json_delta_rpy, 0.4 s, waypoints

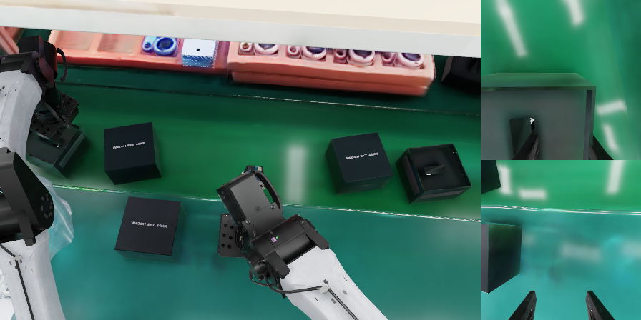R 271 -23 112, 31 27 -91, 9 -96 -25, 51. L 495 413 49, 8 25 -96, 95 -32 0, 39. Camera 85 -41 769, 45 4 -89, 9 -100 0

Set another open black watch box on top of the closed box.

{"right": {"position": {"x": 0.3, "y": 0.2, "z": 0.0}, "rotation": {"roll": 0.0, "pitch": -0.1, "yaw": 0.0}, "grip": 0.55}, "left": {"position": {"x": -7.6, "y": -6.3, "z": 106.3}, "rotation": {"roll": 3.2, "pitch": -4.2, "yaw": -16.3}, "grip": 0.36}}
